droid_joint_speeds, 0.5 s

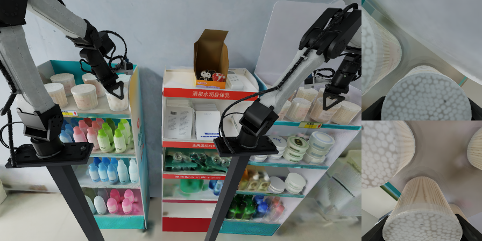R joints -71 125 110 -75 0 -116, 138 -714 85, 1 -1 -100, 70 -71 1, 80. L joints -20 90 56 -40 14 37, 286 163 63, 17 -32 -93, -86 -50 2, 93. Camera -418 -1 408, 81 -14 -57, -13 -99 6

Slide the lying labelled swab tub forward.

[0.00, 0.00, 0.00, 0.00, 0.00, -0.01, 0.00, 0.00, 0.01, 0.01, -0.01, 0.00, 0.01, 0.15]
